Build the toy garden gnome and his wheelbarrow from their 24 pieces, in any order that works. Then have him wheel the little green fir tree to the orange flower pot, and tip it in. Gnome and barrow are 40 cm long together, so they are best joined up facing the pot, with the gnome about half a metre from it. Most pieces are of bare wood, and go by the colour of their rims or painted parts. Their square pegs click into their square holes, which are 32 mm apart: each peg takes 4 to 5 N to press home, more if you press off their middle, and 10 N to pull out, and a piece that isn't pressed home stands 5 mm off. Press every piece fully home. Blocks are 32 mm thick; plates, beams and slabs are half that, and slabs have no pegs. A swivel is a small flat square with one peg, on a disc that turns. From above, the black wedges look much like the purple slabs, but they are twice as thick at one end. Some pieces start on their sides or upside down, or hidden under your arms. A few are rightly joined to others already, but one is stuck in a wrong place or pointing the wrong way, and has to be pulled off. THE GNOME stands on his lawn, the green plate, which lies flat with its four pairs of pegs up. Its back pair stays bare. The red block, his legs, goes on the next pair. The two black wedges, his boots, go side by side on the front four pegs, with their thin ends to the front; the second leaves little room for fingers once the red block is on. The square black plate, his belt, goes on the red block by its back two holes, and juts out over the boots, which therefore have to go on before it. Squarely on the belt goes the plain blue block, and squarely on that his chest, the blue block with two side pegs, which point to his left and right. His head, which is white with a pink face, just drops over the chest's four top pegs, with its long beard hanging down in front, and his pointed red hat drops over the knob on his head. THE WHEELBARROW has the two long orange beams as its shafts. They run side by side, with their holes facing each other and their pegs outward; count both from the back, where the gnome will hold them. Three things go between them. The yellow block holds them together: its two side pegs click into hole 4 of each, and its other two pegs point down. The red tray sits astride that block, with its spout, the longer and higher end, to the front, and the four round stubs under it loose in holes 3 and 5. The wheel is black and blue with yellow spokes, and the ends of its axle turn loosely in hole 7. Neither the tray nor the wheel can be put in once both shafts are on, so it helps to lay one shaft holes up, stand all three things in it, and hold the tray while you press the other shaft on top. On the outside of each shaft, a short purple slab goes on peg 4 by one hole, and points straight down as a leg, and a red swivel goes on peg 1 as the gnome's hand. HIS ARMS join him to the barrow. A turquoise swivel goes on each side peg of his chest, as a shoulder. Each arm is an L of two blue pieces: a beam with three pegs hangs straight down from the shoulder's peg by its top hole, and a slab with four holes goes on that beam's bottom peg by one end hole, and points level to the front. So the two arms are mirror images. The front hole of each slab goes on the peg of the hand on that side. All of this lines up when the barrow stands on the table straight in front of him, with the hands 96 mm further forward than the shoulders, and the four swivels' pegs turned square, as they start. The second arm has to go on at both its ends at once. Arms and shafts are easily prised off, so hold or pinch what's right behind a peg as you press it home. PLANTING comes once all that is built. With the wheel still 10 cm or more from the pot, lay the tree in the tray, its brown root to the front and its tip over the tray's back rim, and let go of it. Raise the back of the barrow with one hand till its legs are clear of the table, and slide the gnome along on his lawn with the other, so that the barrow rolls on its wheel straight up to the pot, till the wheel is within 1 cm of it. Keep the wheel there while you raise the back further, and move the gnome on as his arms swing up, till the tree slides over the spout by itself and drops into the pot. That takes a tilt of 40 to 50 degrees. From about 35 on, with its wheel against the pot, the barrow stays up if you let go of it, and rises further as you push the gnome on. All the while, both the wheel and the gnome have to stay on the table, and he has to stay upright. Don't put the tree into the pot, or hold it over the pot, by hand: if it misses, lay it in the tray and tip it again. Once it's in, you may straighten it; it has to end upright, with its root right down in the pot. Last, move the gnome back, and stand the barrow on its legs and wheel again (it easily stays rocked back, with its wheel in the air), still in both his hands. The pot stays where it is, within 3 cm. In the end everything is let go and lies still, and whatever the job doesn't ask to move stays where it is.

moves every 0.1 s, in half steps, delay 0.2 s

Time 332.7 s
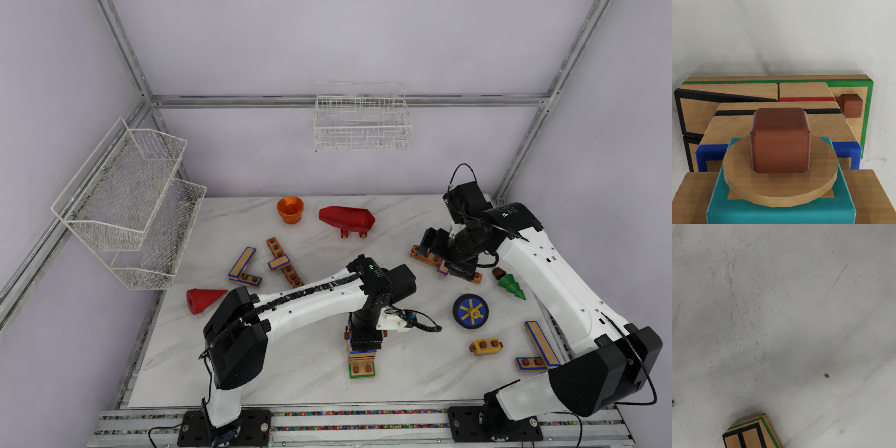C549 R566663362482594530588529462087 L522691327500600497504497400063

hold
L498504498
L498508498
L496508499500498502490
L496504499
L496504499
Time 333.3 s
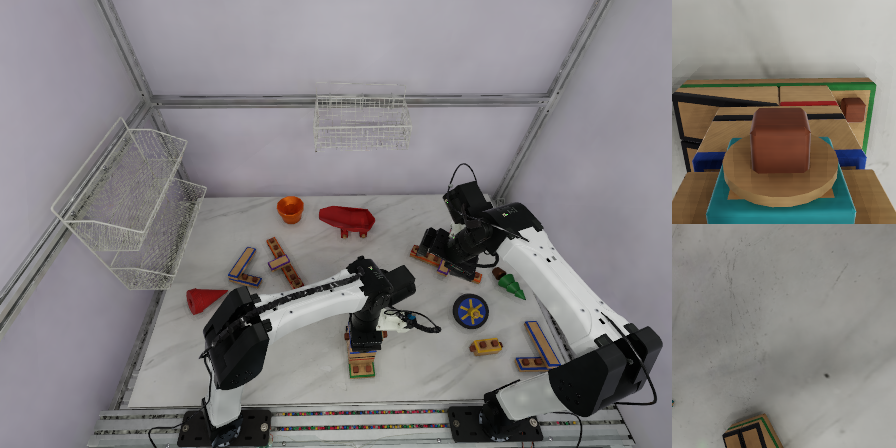C549 R566663362482594530588529462087 L522692327500600497504497400063

L496504499
L496504499
L496504499
L496504499
L496504499
L496504499
L496504499
L489520493497500508490
L481538490494500513490
L476550487490500517490
L472560485489500522490
L469568482487500524490
L467568482487500524490
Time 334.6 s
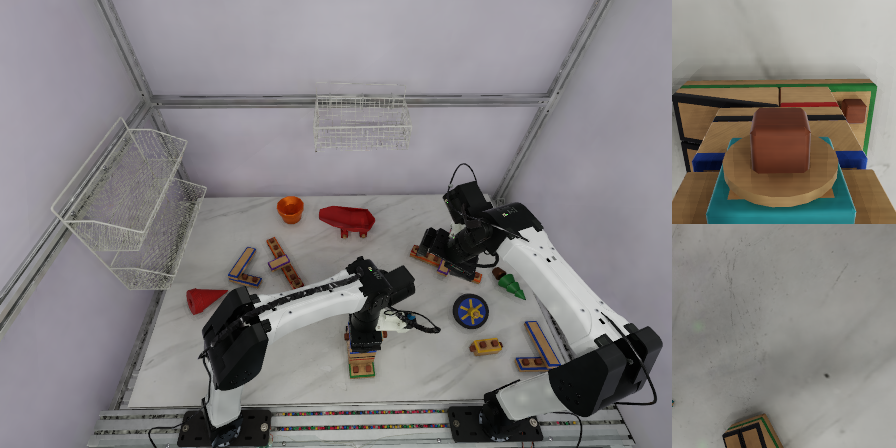C549 R566663362482594530588529462087 L522692327500600498504498400063

L465572480485500526490
L465572480485500528490
L461574477484500530490
L459576477484500532490
